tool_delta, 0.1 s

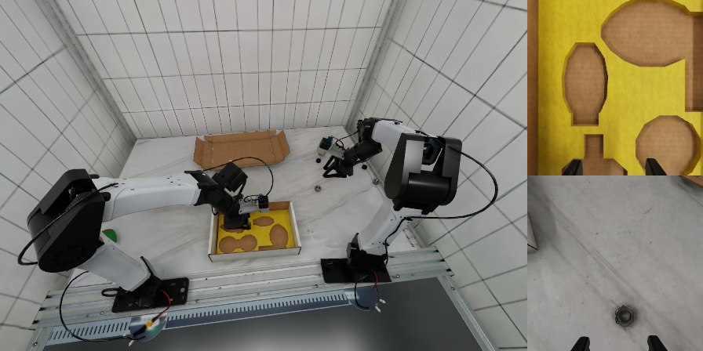R 233 555 509, -60 79 13, 27 5 96, 37. L -54 610 331, 45 89 3, 8 0 -100, 39. Camera 675, 0 75 66, 100 0 0

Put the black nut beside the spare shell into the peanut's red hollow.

R492545507487496515501 L500500467502499497499
